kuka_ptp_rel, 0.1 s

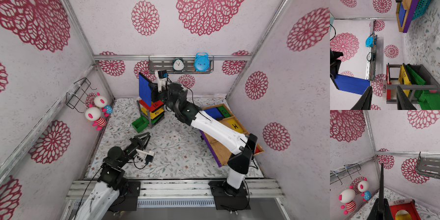R joints 49 110 111 0 8 10, 399 130 446, 76 65 3, 65 -75 -15, 6. L joints -21 26 12 14 22 88, 223 154 238, 74 -68 0, 0 0 -100, 39. Camera -61 61 800, 64 0 -77, -1 -100 0

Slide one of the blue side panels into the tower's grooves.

R: PTP_REL {A1 0.03, A2 1.39, A3 1.14, A4 -0.03, A5 -0.17, A6 -1.00}
R: GRIP(0.0)
L: GRIP(40.2)
